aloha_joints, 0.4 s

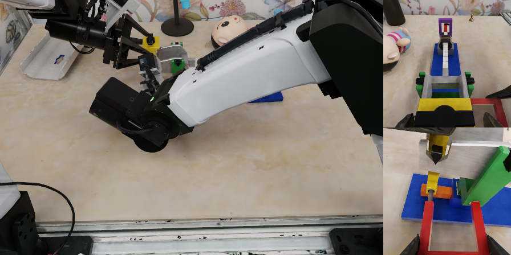R joints 69 125 83 -20 56 43, 303 83 65, 87 -6 -49, 5 -98 22, 66. L joints -4 112 79 -39 69 70, 389 118 148, 5 -93 -36, -100 -5 1, 66. Camera -111 36 481, 63 -1 -77, -2 -100 -1
[-0.079, 1.959, 1.383, -0.673, 1.198, 1.219, 0.71, 1.198, 2.189, 1.446, -0.347, 0.977, 0.759, 0.71]

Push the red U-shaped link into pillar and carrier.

[-0.078, 1.958, 1.381, -0.653, 1.213, 1.214, 0.71, 1.190, 2.199, 1.456, -0.332, 0.982, 0.753, 0.55]
